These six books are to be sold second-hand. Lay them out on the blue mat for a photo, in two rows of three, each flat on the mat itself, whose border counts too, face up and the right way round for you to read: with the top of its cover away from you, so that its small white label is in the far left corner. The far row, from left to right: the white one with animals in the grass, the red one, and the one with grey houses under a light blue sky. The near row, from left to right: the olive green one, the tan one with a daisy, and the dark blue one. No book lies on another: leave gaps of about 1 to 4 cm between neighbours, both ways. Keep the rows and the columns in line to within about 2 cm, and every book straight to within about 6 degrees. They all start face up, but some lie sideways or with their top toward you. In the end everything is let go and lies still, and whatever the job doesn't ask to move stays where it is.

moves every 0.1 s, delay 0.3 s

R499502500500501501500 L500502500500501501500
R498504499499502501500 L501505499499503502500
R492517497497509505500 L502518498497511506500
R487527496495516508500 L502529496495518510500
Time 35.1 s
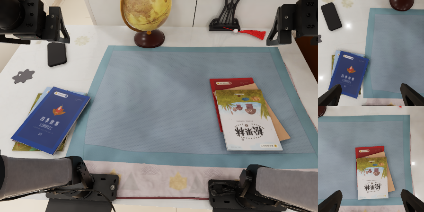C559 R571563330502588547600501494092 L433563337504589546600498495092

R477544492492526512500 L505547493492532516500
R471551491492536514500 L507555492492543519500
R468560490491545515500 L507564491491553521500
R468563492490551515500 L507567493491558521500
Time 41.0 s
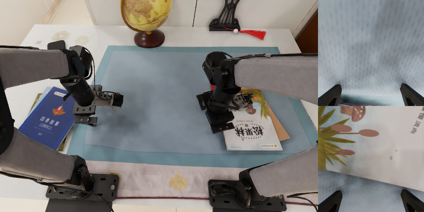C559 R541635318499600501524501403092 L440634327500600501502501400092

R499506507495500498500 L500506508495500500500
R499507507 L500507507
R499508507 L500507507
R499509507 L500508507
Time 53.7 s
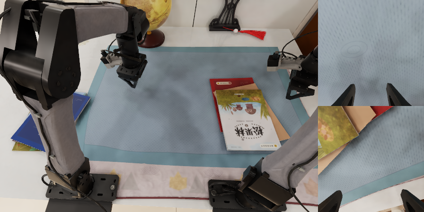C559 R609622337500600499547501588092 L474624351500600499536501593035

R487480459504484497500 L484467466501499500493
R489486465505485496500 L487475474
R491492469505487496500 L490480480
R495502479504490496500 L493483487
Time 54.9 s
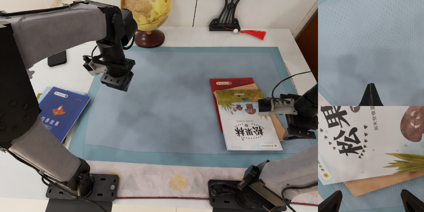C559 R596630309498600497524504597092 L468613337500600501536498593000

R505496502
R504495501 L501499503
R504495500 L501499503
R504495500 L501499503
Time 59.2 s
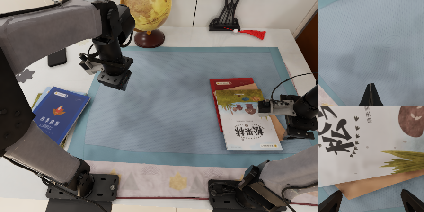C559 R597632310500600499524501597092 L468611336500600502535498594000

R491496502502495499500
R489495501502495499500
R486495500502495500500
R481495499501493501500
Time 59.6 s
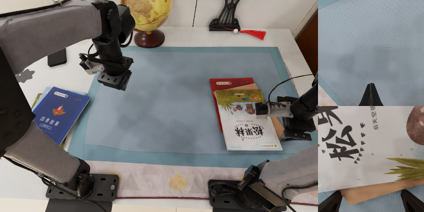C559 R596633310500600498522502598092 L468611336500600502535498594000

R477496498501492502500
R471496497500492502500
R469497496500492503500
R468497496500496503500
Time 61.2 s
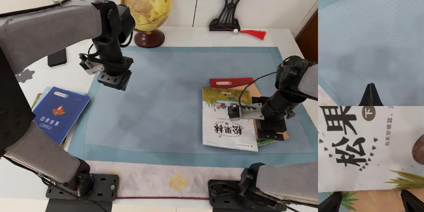C559 R576633310505600501517498599092 L468611336500600502535498594000

R466499494499509506500
R468499494499509507500
R471500493498509507500
R474500493499508507500
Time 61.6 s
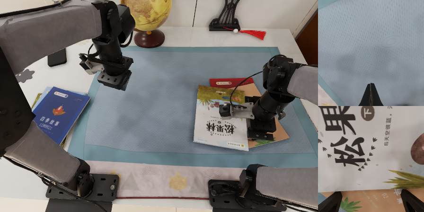C559 R569632311506600502522497598092 L468611336500600502535498594000

R476500493500507507500
R476501493501506507500
R477502493503506506500
R477503495504506506500
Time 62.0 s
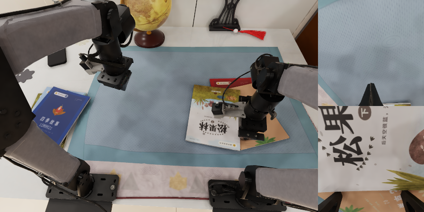C559 R565632311507600502526496597092 L468611336500600502535498594000

R477504496505506506500
R475504498504506506500
R473504499503506506500
R471503501503507506500
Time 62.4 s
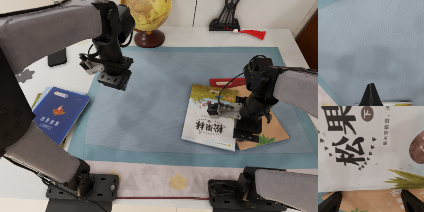C559 R562632310508600505529493595092 L468611336500600502535498594000

R470502502503508507500
R475499506504508505500
R477498507503508505500
R480498507503507504500
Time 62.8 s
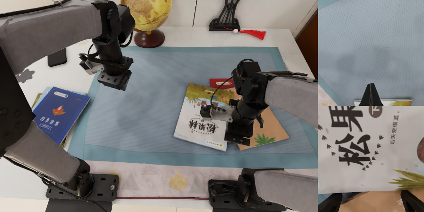C559 R556633309507600505532493595092 L468611336500600502535498594000

R482498508502506504500
R482498508501505505500
R482498508500504506500
R481499507499503507500
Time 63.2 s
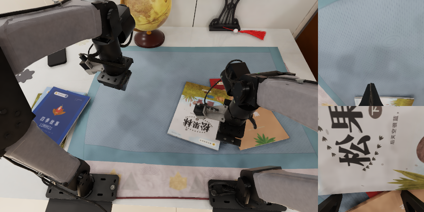C559 R551634309508599506538491592092 L468611336500600502535498594000

R481500507498502508500
R479500506498502508500
R477500506499501508500
R475500505500501508500
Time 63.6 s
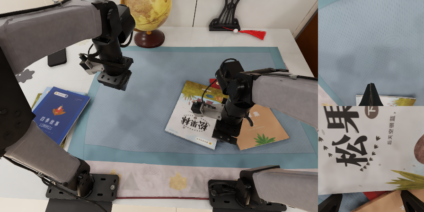C559 R550634310509600505542492591092 L468611336500600502535498594000

R474500505501501508500
R473500505501501508500
R474500506501502508500
R475500506500502509500
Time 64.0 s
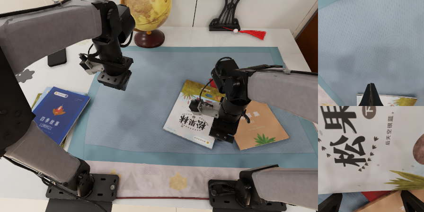C559 R548634311510599504544493590092 L468611336500600502535498594000

R476500506500502509500
R478500507499502509500
R480499509499502508500
R480500509499501509500
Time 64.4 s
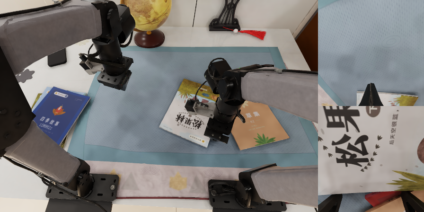C559 R545635311508600502545494589092 L468611336500600502535498594000

R479500507499501509500
R477501507500501509500
R475501507500501509500
R472501508500501509500
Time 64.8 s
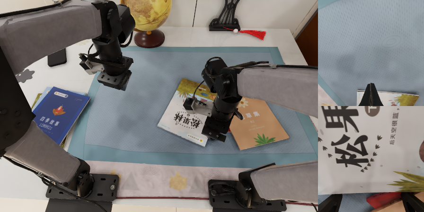C559 R544634311508600500548496588092 L468611336500600502535498594000

R471501508500502509500
R467500509500503509500
R464500510501504509500
R461500511501505510500
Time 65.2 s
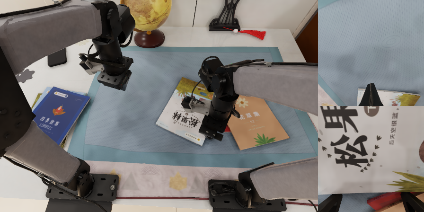C559 R542634312509600499550496587092 L468611336500600502535498594000

R462498513502507509500
R463498515502509508500
R463497517503509507500
R470497515503508507500
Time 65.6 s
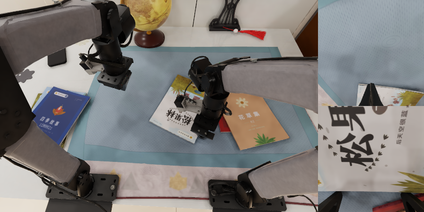C559 R535635313507600497551499586092 L468611336500600502535498594000

R472497515504508506500
R474497515504508506500
R473497516504507506500
R477497515504506506500
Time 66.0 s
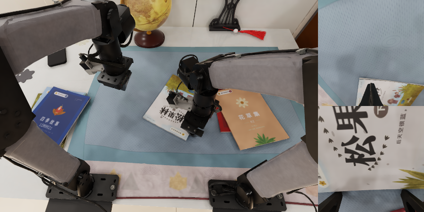C559 R529635315505600496556500583092 L468611336500600502535498594000

R478497514504505506500
R478497514504505505500
R477497515504504505500
R476497515504504505500
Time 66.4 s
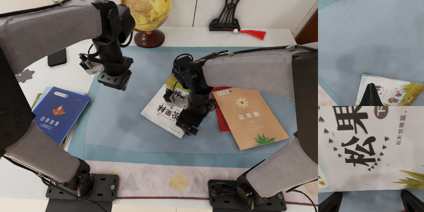C559 R526635316505600496560500580092 L468611336500600502535498594000

R477497515504505505500
R480497514504504505500
R483497512504503505500
R485497511504503505500
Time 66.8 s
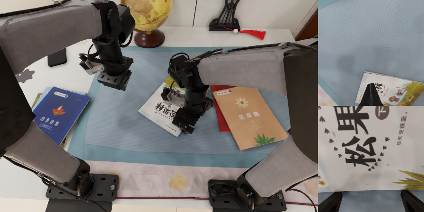C559 R523635317505600496561500579092 L468611336500600502535498594000

R485497511504502505500
R485497511504502505500
R485497511504502505500
R487497511504502505500
R490498509503501504500
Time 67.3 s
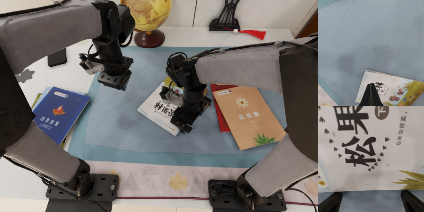C559 R523635318505600496562500578092 L468611336500600502535498594000

R495498506502500503500
R498498502
R500498500
R501498499
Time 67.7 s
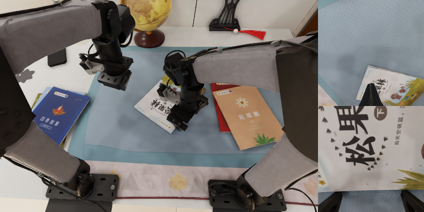C559 R519635321501600500564500577092 L468611336500600502535498594000

R501498499
R502498498
R502498499
R501498499
R501498500
R501499499
R502499499
R502499499
R496499502500501499500
R491499504500503499500
R489499505500504499500
R490503502498505498500
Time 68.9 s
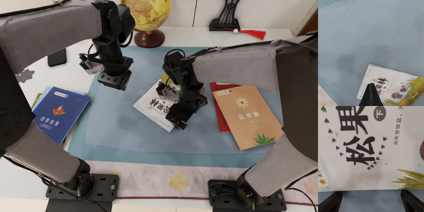C559 R518635321500600500564500577092 L468611336500600502535498594000

R495508498496506497500
R496508497496506497500
R497507497496506497500
R498507496496505497500
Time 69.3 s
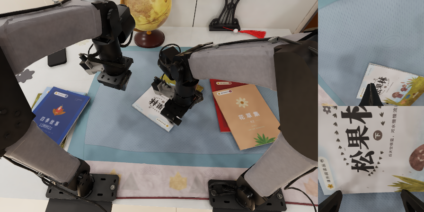C559 R514633325498600504565499576092 L468611336501600502535498594000

R498507496496505497500
R498508495495505497500
R500507494495504497500
R502507493495504496500
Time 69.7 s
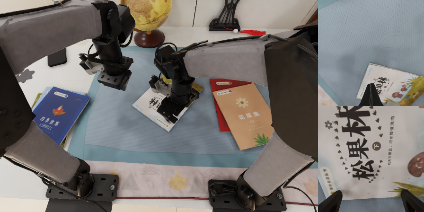C559 R512633326497600504567499575092 L468611336501600502535498594000

R504508491495503496500
R505508490495503496500
R505508490495503496500
R505508490495503496500
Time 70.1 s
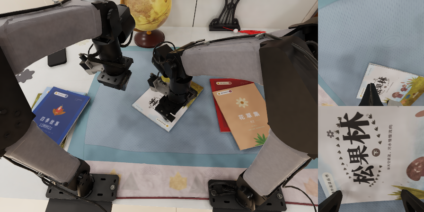C559 R510633328497600504568499574092 L468611336501600502535498594000

R505507491496502496500
R505505494497502497500
R504503495498501498500
R504503496
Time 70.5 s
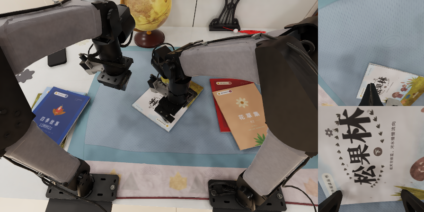C559 R510634326498600502569500572092 L468611336501600502535498594000

R504503496
R503503496
R503503496
R503503496
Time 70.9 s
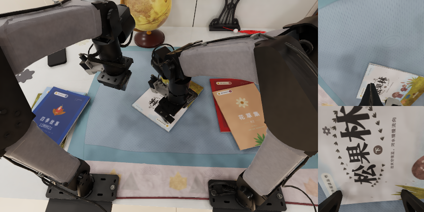C559 R511634326498600502570500571092 L468611336501600502535498594000

R503503497
R503503496
R503503496
R503503496
R503503496
R502503496
R502503496
R502499496
R502495497
R502487497
R502479497
R499473503
R495467510504500503500
R491465517507502505500
R491466519508504506500
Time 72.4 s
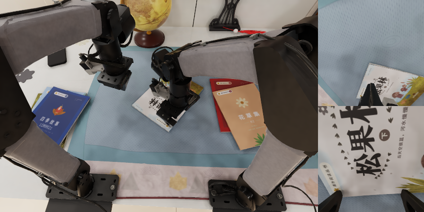C559 R514633321504600494569502572092 L468611336501600502535498594000

R496467524509513506500 L501503498
R500468529510523506500 L502505496499501500500
R506470538511538505484 L505518489499504500500
R513474545511551505484 L509530483500506500500
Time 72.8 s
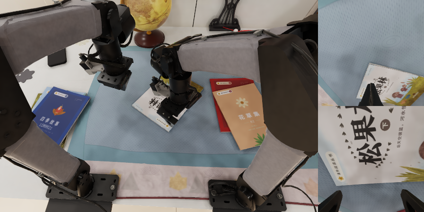C559 R514629321506599491570502571092 L468611336500600502535498594000

R518478550510560504475 L513536478501508499500
R520483550509565503483 L516532482504509498500
R520486550509567503475 L515522493507506496500
R520485549509568503483 L512516502508504496500
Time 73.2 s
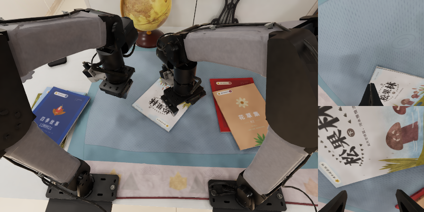C559 R518625328504600493592499538069 L468621329498600495540506592000

R521484550510569502475 L509513507508501496500
R522484551510569502483 L507513508507500497500
R523484550509570502475 L506512507505500497500
R524484550509570501483 L505510506504500498500
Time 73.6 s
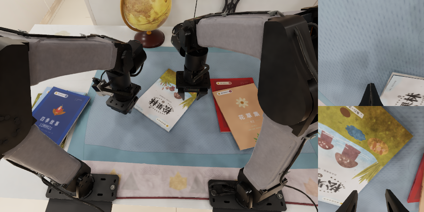C559 R526626338503600492597495476036 L471630325498600497545504589000

R523486547509567501480 L504508504503500498500
R522488544509563501488 L503507502
R518495536508551501500 L502505501
R515499532508541502500 L502503501
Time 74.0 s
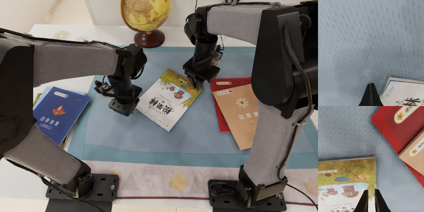C559 R534626349502600493562493422001 L472633327500600500545500589000

R510504526508528502500 L502503500
R506506526510518502500 L501503499
R503506526511512503500 L501502499
R502508526512508503500 L501502499
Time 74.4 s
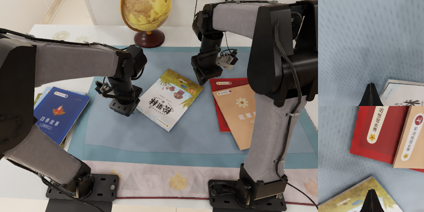C559 R539630353502599490526490404000 L472633327501600501545498589000

R502508526512506503500
R502506526512505503500
R502503527512505503500
R502504527512505503500
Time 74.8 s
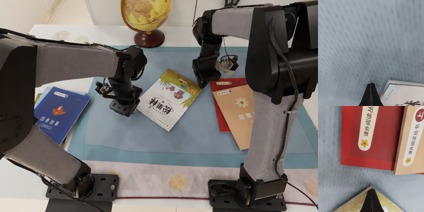C559 R539634352502599489520489403000 L472634327501600502545498589000

R502504526512505503500
R502504526511505503500
R502504526511505503500
R502504526511505503500
R502504526511505503500
R502504526511505503500
R502504526511505503500
R502504526511505503500
R502504526511505503500
R502504526511505503500
R502504526511505503500
R502504526511505503500
R502504526511505503500
R500500500500500500500
hold
R500500502
R502500503
R502496503
R502492503
R502485503
R502477503
R501473507503501501500
R500470513506501501500
R500472516508501501500
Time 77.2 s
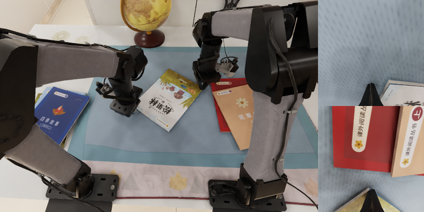C559 R540634350503599485520485403000 L472634327501600502545498589000

R501473519509502502500
R502476527513504503500
R503478535516505503500
R504481538517506504500
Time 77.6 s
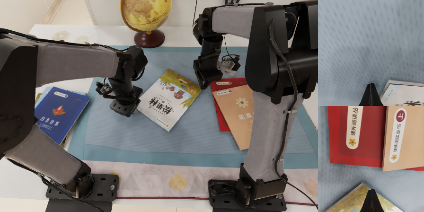C559 R540630350503599483520483403000 L472634327501600502545498589000

R503483542518506504500
R503489540518506504500
R503495537517506504500
R502500533515505503500
